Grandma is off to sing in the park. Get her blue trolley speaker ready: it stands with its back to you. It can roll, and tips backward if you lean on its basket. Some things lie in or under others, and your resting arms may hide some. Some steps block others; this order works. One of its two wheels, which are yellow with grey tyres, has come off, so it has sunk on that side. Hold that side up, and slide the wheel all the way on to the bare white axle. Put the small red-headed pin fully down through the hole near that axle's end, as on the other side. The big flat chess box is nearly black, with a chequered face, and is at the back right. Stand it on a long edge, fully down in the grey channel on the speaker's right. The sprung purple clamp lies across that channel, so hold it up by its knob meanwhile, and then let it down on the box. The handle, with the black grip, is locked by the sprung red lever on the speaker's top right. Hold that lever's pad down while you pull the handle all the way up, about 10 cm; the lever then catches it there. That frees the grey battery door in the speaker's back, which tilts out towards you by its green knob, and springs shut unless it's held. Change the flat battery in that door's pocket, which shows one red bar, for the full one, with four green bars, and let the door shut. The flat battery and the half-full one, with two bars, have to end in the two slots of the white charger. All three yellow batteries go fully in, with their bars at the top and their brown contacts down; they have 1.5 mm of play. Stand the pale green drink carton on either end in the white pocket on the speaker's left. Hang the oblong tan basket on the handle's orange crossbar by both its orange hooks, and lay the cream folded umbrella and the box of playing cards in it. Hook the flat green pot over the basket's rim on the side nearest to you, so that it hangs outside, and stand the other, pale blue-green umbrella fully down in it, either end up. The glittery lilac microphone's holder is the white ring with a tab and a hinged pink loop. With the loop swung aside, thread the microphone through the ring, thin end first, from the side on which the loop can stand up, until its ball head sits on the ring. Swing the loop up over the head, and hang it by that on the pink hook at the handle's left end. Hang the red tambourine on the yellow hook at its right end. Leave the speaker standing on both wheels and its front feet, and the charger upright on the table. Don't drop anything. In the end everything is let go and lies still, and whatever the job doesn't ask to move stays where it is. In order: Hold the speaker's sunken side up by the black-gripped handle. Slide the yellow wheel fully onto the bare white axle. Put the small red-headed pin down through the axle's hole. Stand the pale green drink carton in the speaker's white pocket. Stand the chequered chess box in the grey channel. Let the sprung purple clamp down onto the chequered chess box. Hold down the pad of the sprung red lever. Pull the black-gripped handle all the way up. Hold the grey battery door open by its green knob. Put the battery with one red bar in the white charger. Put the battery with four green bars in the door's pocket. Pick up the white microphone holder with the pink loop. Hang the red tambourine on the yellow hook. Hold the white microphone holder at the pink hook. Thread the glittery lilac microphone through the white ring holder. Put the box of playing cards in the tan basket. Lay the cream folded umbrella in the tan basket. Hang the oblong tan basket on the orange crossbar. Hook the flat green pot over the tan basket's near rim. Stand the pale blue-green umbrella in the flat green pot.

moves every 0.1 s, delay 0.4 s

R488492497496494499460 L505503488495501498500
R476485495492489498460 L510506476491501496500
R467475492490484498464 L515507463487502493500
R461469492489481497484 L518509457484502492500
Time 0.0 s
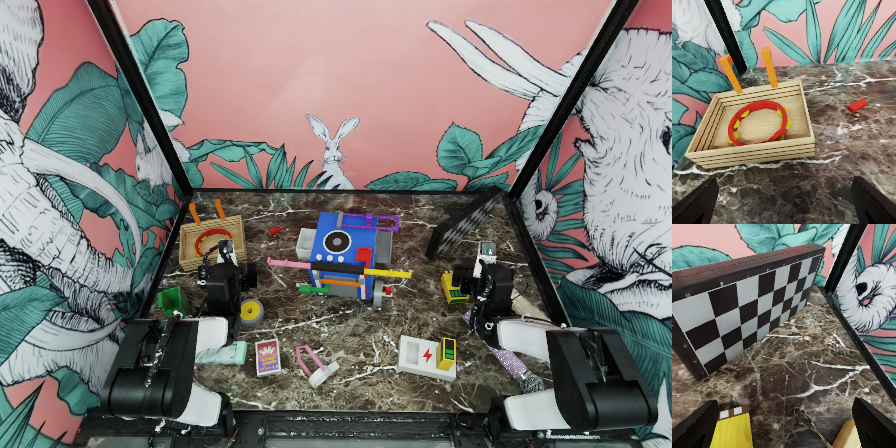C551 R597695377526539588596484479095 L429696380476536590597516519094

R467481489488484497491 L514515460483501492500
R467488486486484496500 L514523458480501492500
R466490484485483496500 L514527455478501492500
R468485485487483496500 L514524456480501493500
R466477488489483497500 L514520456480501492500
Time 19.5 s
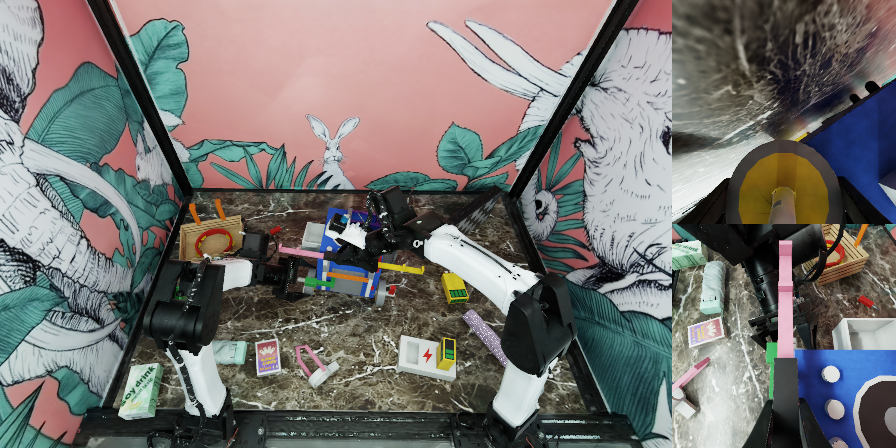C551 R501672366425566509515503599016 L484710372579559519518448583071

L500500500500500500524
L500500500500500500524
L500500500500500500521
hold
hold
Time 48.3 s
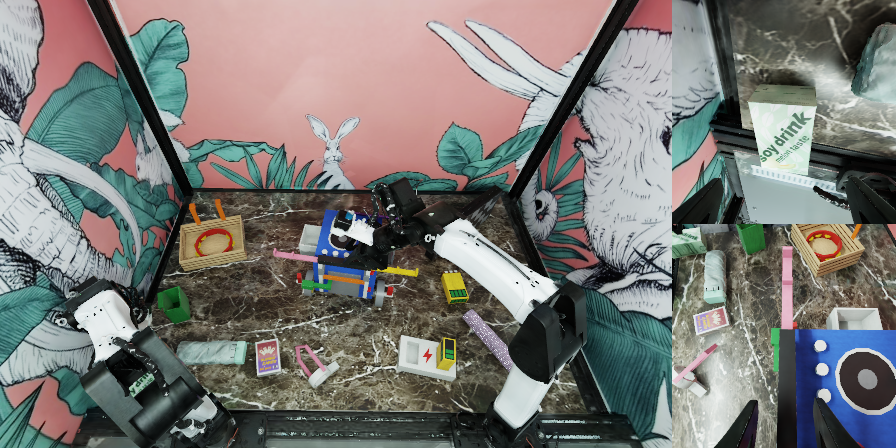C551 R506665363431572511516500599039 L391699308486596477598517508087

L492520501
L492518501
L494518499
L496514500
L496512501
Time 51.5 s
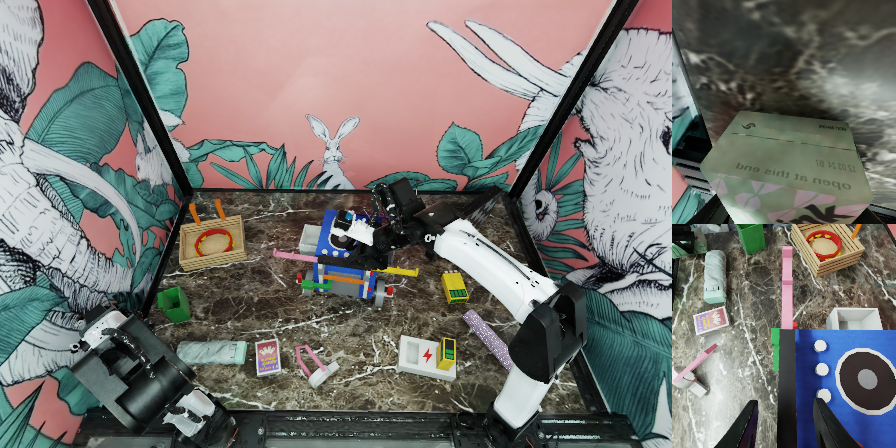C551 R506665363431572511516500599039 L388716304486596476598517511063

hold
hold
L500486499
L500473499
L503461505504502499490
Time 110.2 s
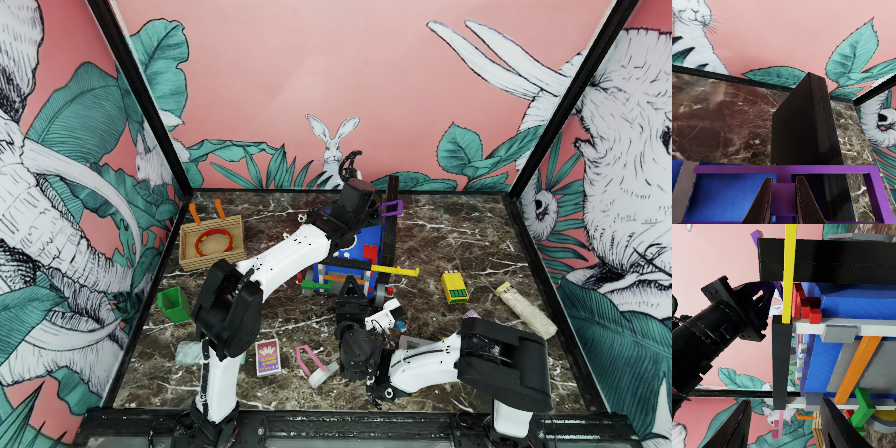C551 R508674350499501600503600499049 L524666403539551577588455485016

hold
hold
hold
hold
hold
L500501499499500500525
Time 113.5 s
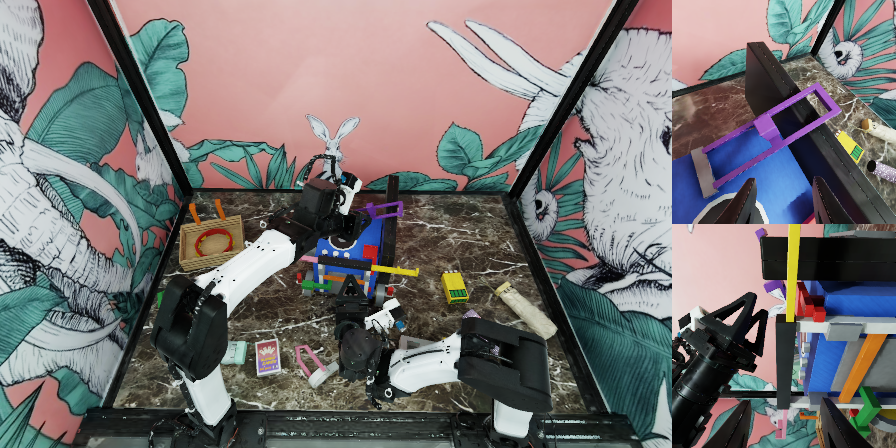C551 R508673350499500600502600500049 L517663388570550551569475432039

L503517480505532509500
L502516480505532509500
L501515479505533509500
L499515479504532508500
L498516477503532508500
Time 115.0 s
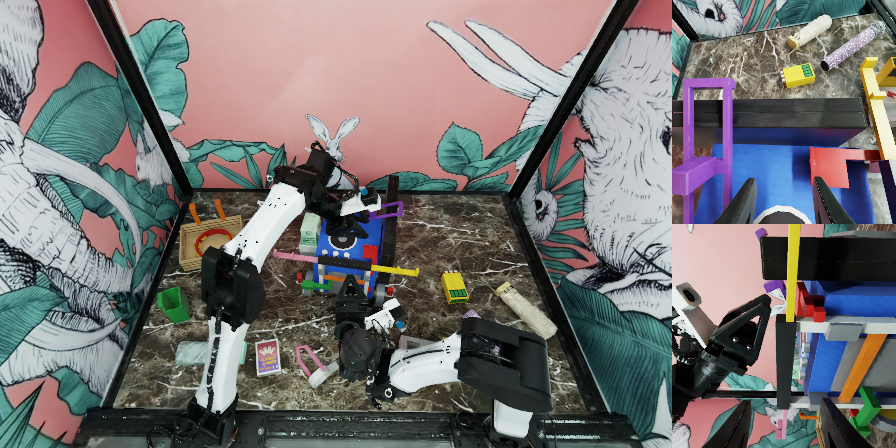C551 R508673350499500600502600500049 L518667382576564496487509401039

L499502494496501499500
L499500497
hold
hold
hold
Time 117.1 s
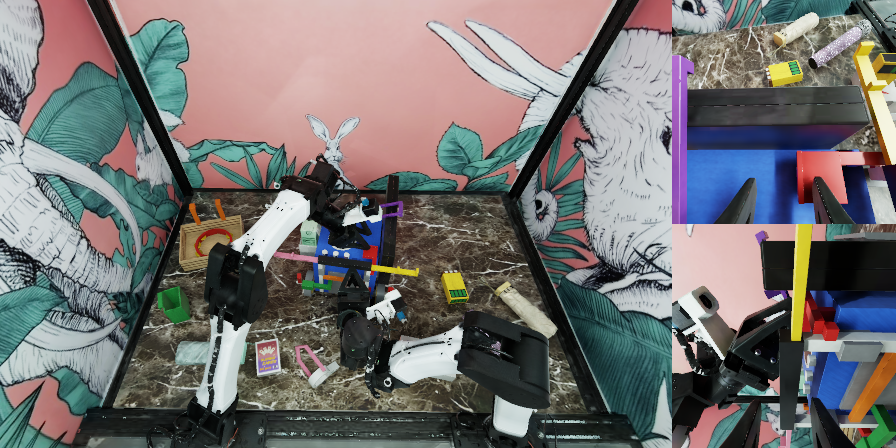C551 R510671356500500600501600500035 L521674380578562490484504401039

R496509512 L504509504
R497508513 L504509504
R497508511 L503509504
R497509508 L503509504
R497509505 L504509503
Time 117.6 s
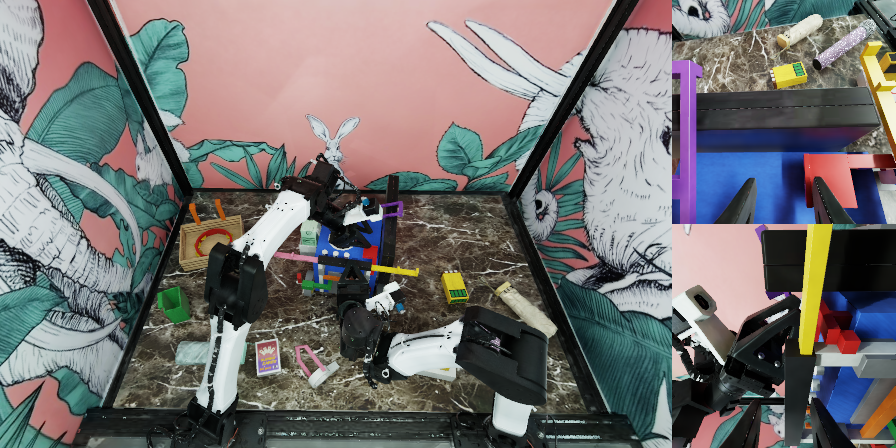C551 R509671361499499600500600501035 L522675381578561491484506401039

R497509504 L503509504
R498509504 L503509504
R498508504 L503508503
R498507504 L502507502
R499504502 L502505501
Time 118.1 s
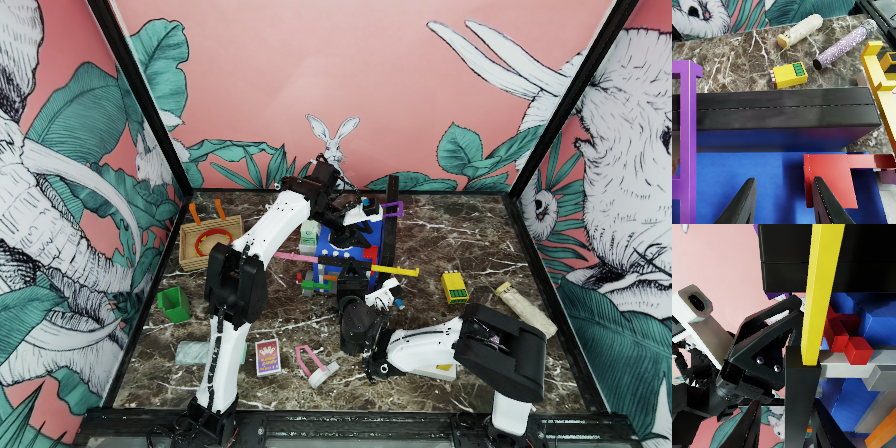C551 R509671362499500600500600500035 L522675381579561491484506401039

L501503500
L501503499
L501502499
L500502499
hold
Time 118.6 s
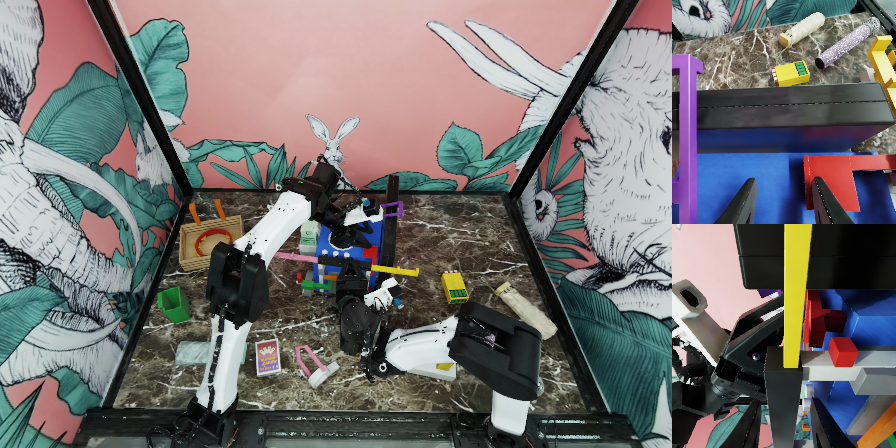C551 R508673363498500600500600500035 L522676382579561492484507401039

hold
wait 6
R500500500500500500465
R500499500500500500465
R501500500500500500485
R501501500500500500485
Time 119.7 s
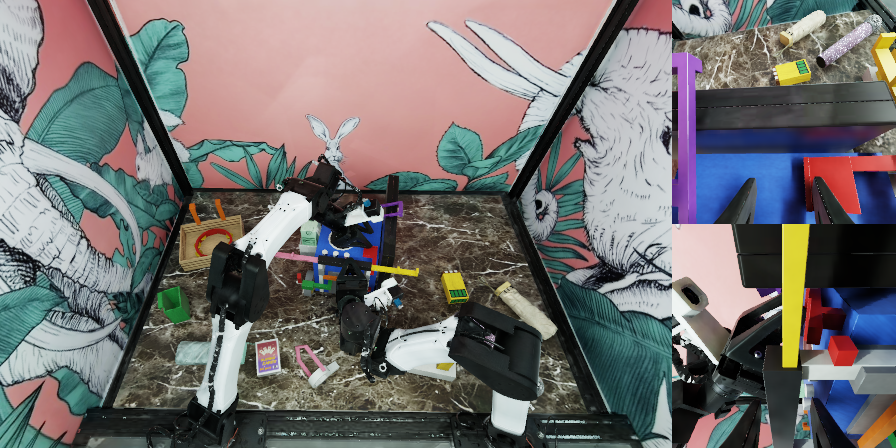C551 R508673363497500600500600500025 L522677383578562492484507401039

R501501500500500500485
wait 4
R501489500 L500502498
R501476500 L500504498
R501463500 L500504498
R501451500 L500503498
R501446500 L500501498
R501449500 L499501497
R501456500 L499501497
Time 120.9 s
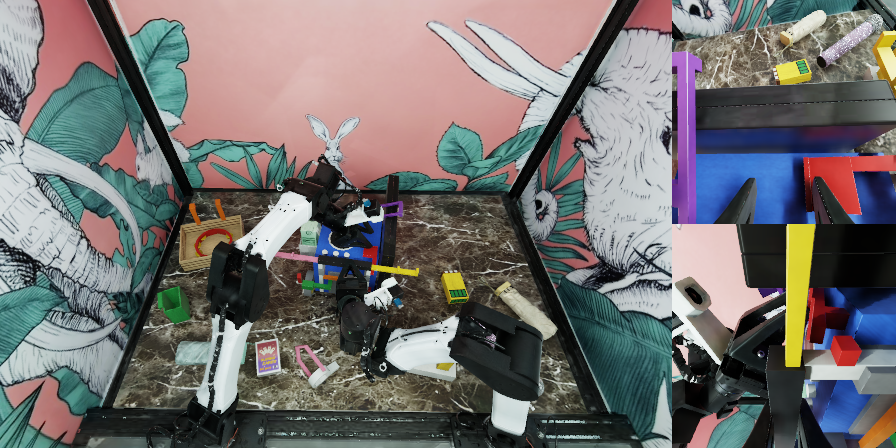C551 R508671363497501600500600499016 L523677383579561493485508402039

R501466500 L499501497
R501469499 L499501497
R501470499 L499501497
R501469499 L499500497
R501469499 L499500497
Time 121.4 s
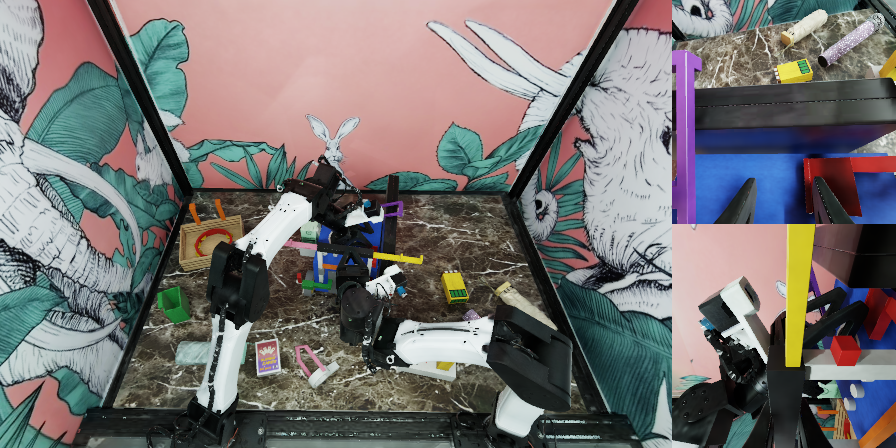C551 R508658363498501600500600499016 L523677383579561493485508402039

R501472499 L499501497
R501473499 L499501497
R501472499 L499501497
R502471499 L499501497
R502473498 L499501497
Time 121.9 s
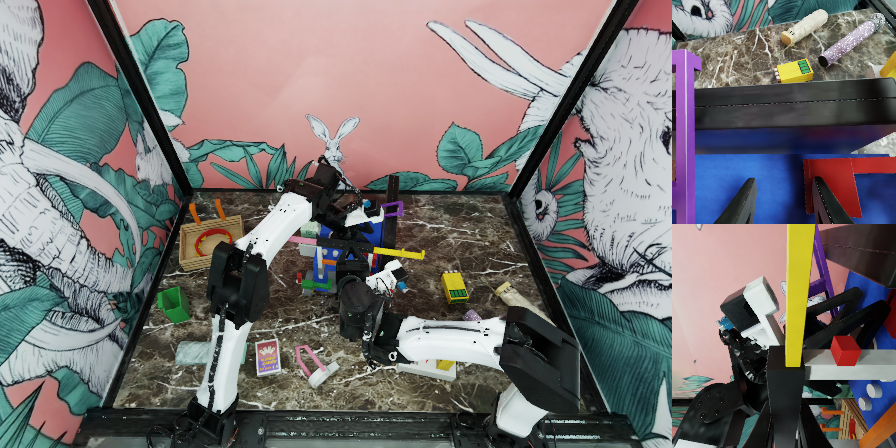C551 R508655364498501600500600499016 L523677383579561493485508402039

R502476498 L499501497
R502479498 L499501497
R502479498 L499501497
R502479498 L499501497
R501482498 L499501497
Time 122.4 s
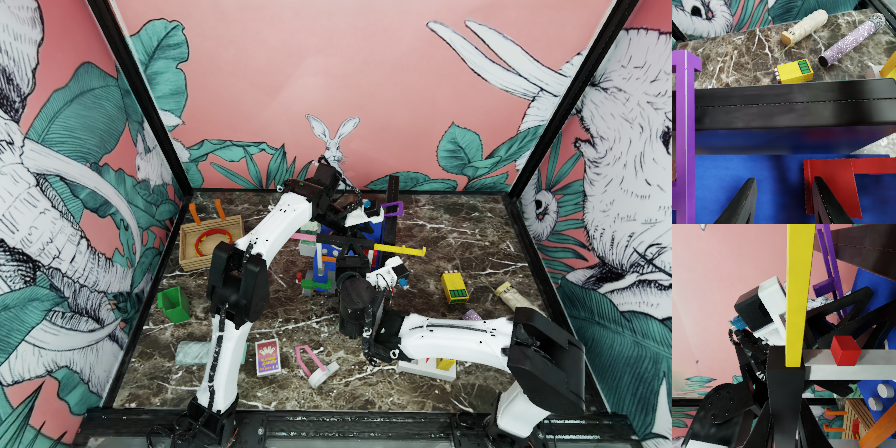C551 R508652364498501600500600499016 L523677383579561493485508402039

R501488499 L499500497
R501495500 L499500498
R500498500 L498500498
L498500498
L498500498
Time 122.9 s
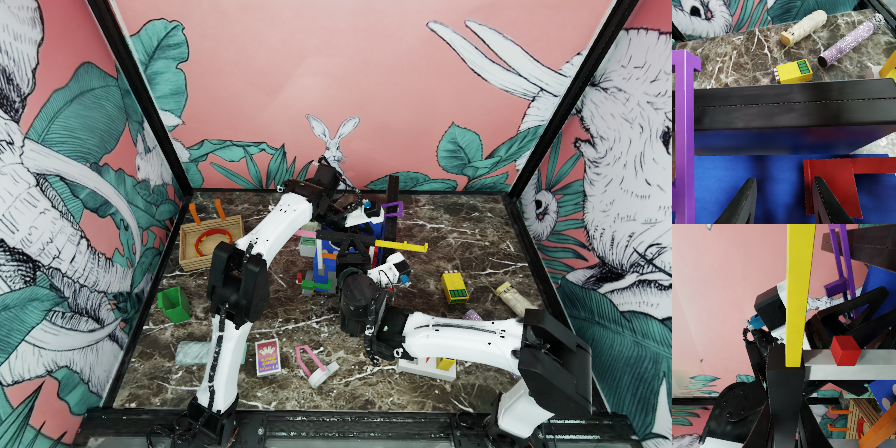C551 R508647363498501600500600499016 L523678383579561492484508402039

L499500498
R500498500 L499500498
L498500498
R500498500 L498500498
L498500498
L499500498
L499500498
L499490498
L499480498
L499471498
L499466502
L494470512500494499500
L489469520499488497500
L483472524496481496500
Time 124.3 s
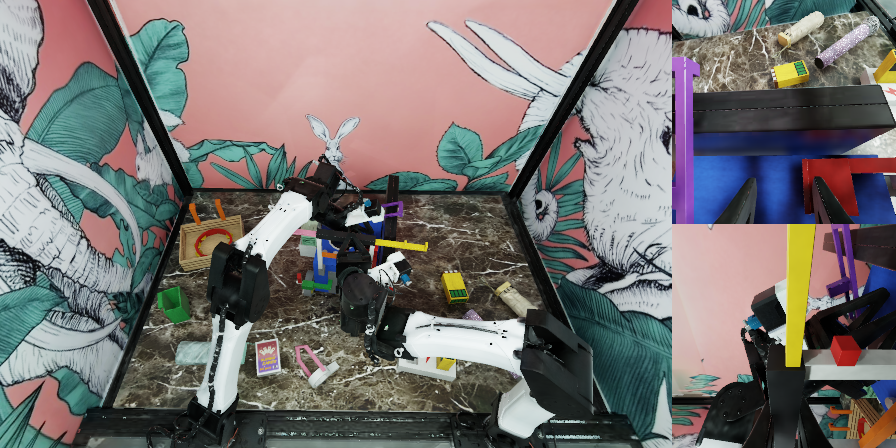C551 R508647363498501600500600499016 L522674379576564489483502401039

L480472529496477495500
L475469532496474494500
L476460534499473492500
R500502500 L478454535501474490500
R500504500 L479452535501474489500
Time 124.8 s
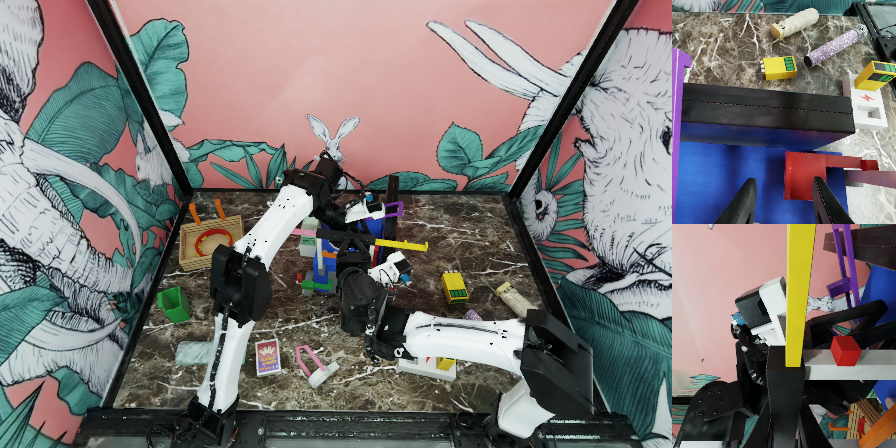C551 R508647363498500600500600500016 L518674378572568487495485401039

R500506500 L479454535501474489500
R500509500 L478457535500474489500
R501509501 L478457534500474489500
R501509501 L478456535500474489500
R500508500 L477455534500474489500
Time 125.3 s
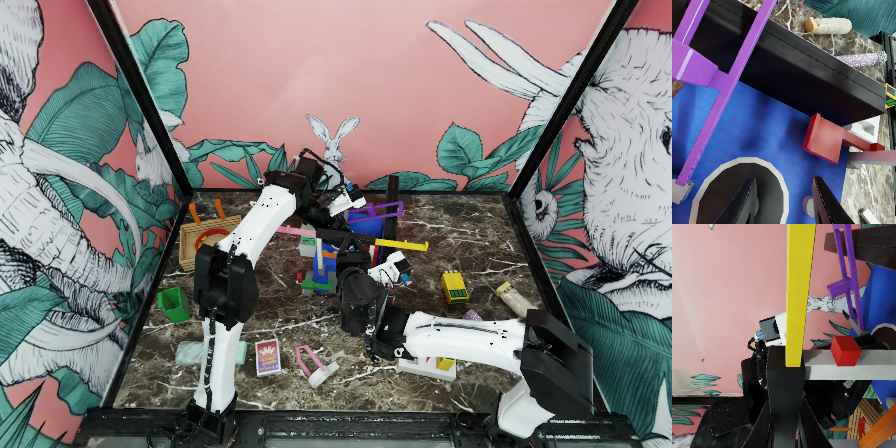C551 R508647363498500600500600500016 L509673382573568496526467410039

R500509500 L477455534500474490500
R500509500 L476456533500475490500
R500508501 L475457532501475491500
R500508501 L474459531501475491500
R500508500 L473460531500474492500
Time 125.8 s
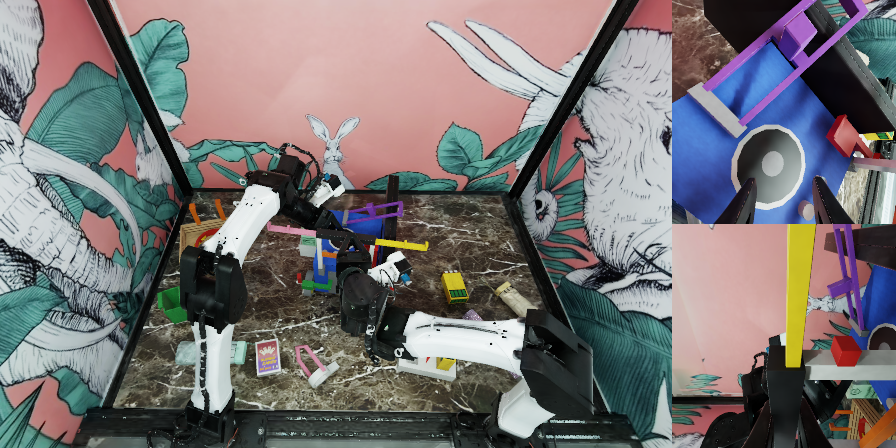C551 R508647363497500600500600500016 L500672387573568505551450431039

R500508500 L473460531501474492500
R500507500 L472462530501474493500
R500506500 L470465529500473495500
R500506501 L467469529499473496500
R500505501 L465473527498472497500
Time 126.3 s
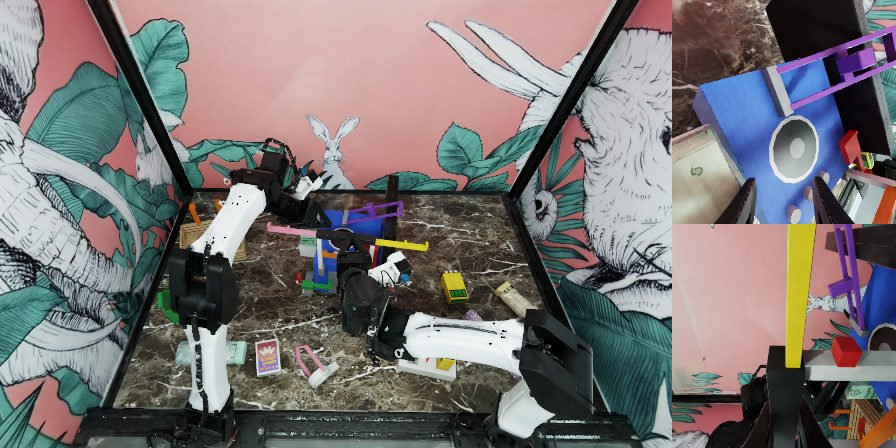C551 R509647363497499600500600501016 L492671391571569512567438460039

R500505500 L466474525498473497500
R499504500 L468477520498474498500
R499504501 L468480517497474498500
R499504501 L468485513496473498500
R499503500 L468490510495473498500
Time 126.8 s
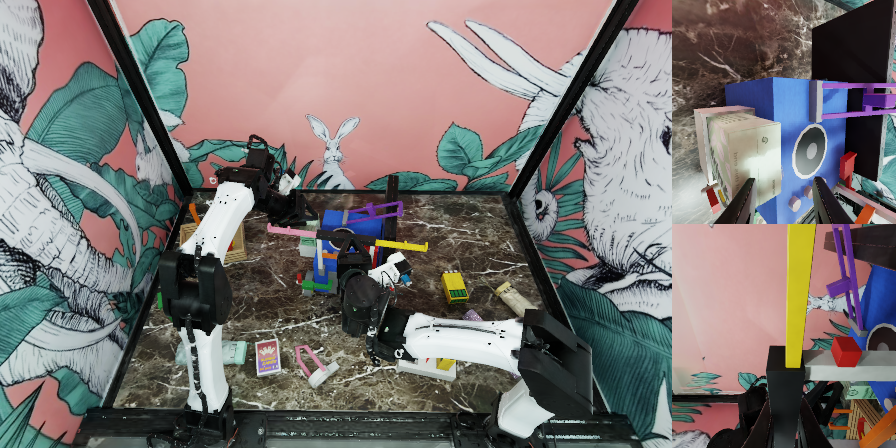C551 R509648363497499600500600501016 L482670394565573520575434497039

R499503500 L471494506494474497500
R500503500 L476490506496475496500
R500503501 L481486503498476493500
R500503501 L483492499495477492500
R499503500 L486500495492478491500
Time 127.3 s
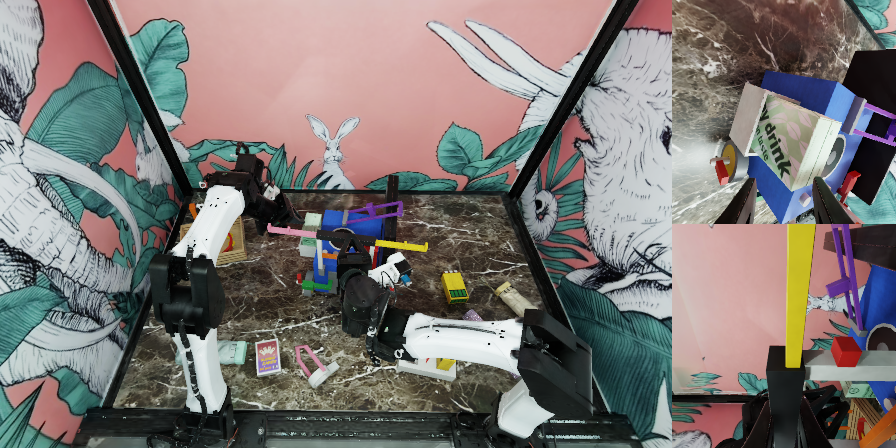C551 R509648363497499600500600501016 L474677390558579519572439533039

R499503500 L489507492489479490500
R499503500 L493510490487481489500
R500503501 L498497495491483487500
R500503500 L502484501495484485500
R499503500 L504480503495485484500
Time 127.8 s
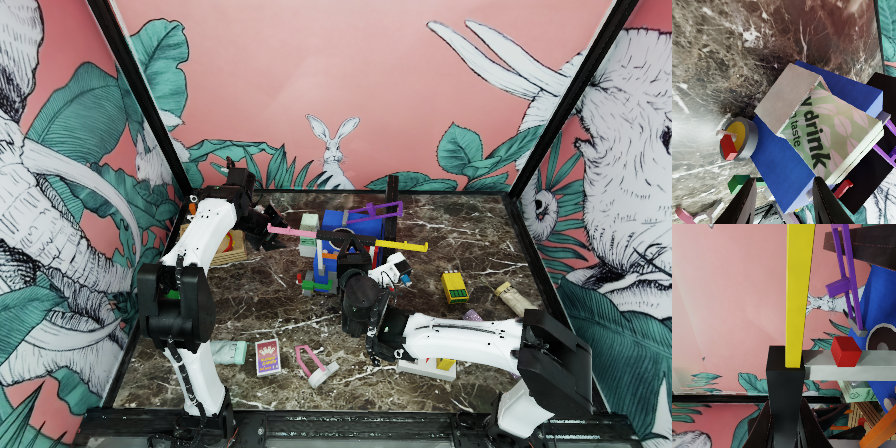C551 R509648363497499600500600501016 L470686380557581513558449564039

R499503500 L505481503493485485500
R500503500 L504483503491486485500
R500503500 L504483502489486486500
R500503500 L504485503489487487500
R500503500 L503486508493489489500
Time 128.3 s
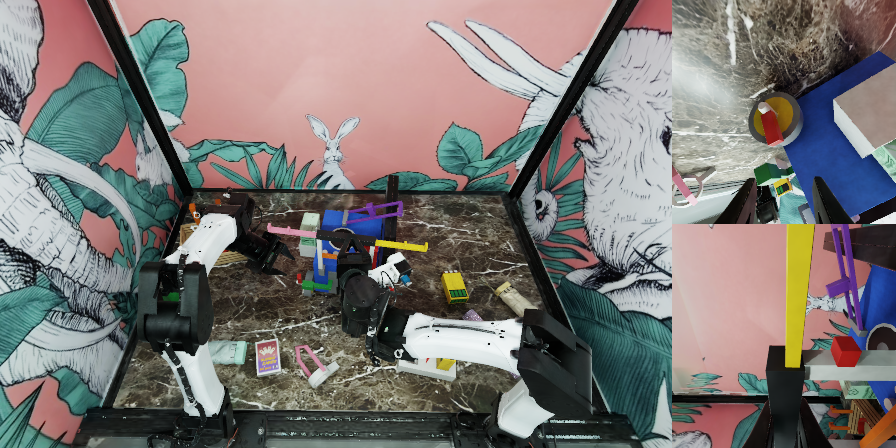C551 R509648363497499600500600501016 L471692370563577501541465584039

R500503500 L502489509493490490500
R500503500 L501491511492491491500
R499503500 L501491511492491491500
R499503500 L500489514496492493500
R499503500 L501486516498492493500
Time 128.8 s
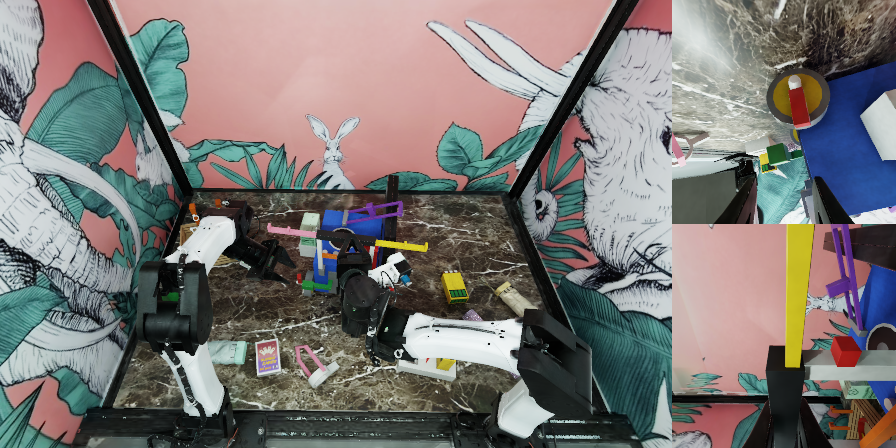C551 R509648363497499600500600501016 L472691365569572493530480593039

R500503500 L501485517497491492500
R500503500 L501486516494490492500
R500503500 L500486518498491493500
R500503500 L499485521502493494500
R500503500 L499485523506494494500
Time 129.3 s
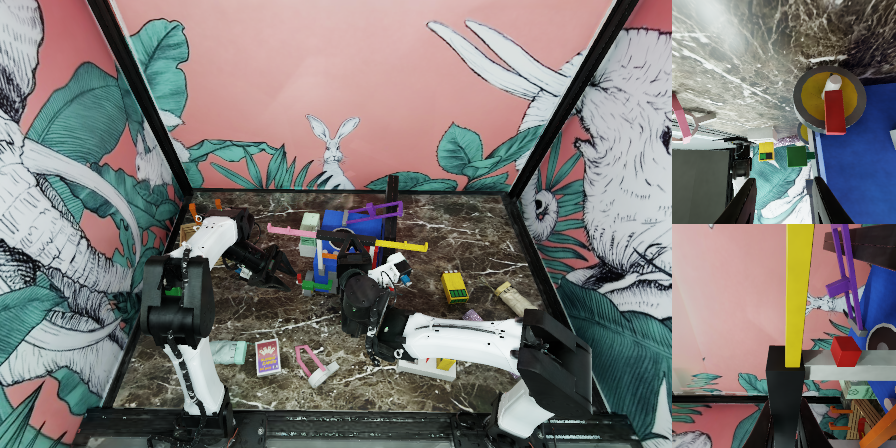C551 R509648363497499600500600501016 L473693361571568484525497597039

R500503500 L499486524508495495500
R499503500 L498487524508495495500
R499503500 L498487524508495495500
R499503500 L498489522508496496500
R500503500 L500494515506497497500
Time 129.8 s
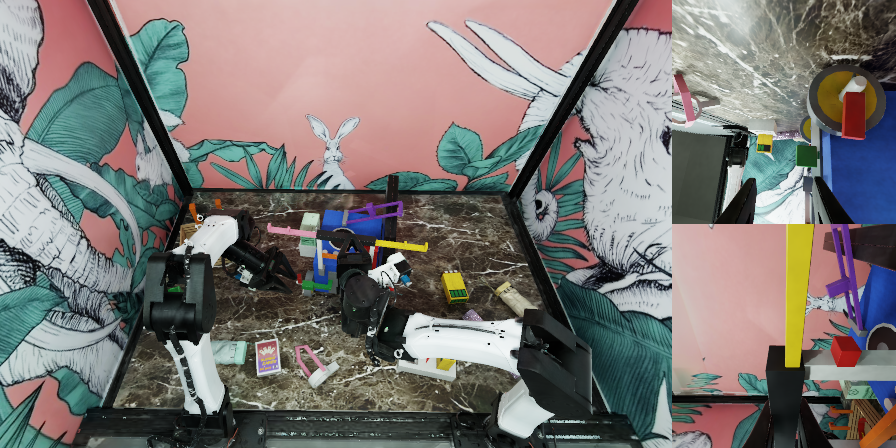C551 R509648363497499600500600501016 L473692360573565481521505598039

R500503500 L501498509504499498500
R500503500 L501500504
R499503500 L500501502
R500503500
R499503500
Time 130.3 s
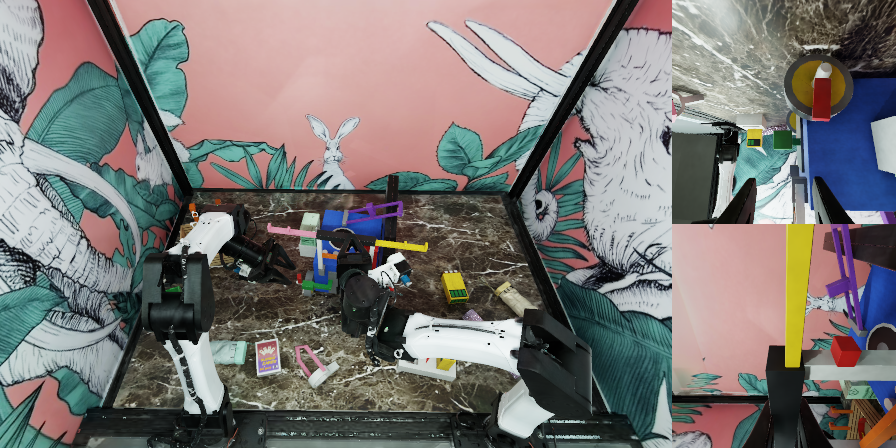C551 R509648363497499600500600501016 L473689365577563488517499599039

R500503500
R500503500
R500502500499500499540 L504507496499499501500
R500500500499500499540 L510513493498499501500
R500499500499500497540 L513516491497499501500
